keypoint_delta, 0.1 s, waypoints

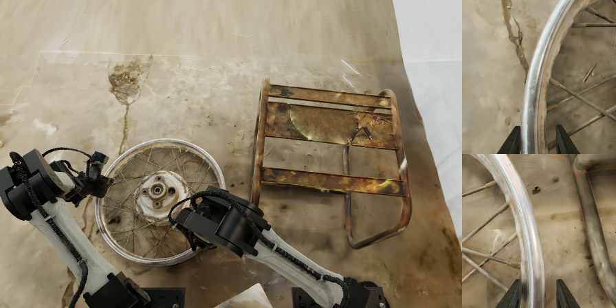R -36 999 258, 21 81 54, 95 -4 -31, 33. L -454 999 390, 20 81 54, 94 -1 -34, 34. Camera 1059, 0 90 44, 100 1 0

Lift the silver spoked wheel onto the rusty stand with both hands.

R498510507500500498492503500 L503508506493502500501502496
